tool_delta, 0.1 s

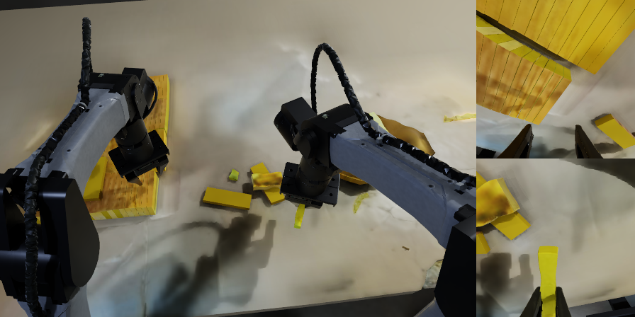R 129 618 286, -1 100 1, 97 1 -25, 16. L -190 622 351, 1 100 -4, 84 1 55, 45. Camera 707, 0 84 54, 100 0 0

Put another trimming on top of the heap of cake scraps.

R537523484499500481498 L477521489498503478501
